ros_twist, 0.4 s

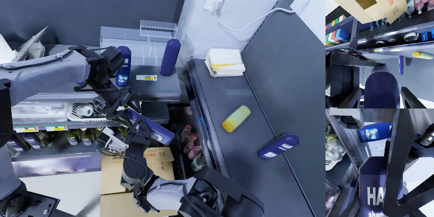R 295 40 155, 98 18 0, 3 -15 99, 56. L 306 59 169, -18 -77 -61, 98 -18 -6, 62. Camera -1 2 698, 58 -4 -82, 21 -96 20

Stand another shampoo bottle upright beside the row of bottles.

right_twist: {linear: {x: 0.000, y: 0.000, z: -0.001}, angular: {x: 0.00, y: 0.00, z: 0.00}}
right_gripper: {position: 0.015}
left_twist: {linear: {x: 0.016, y: 0.106, z: 0.083}, angular: {x: 0.03, y: -0.12, z: -0.02}}
left_gripper: {position: 0.063}
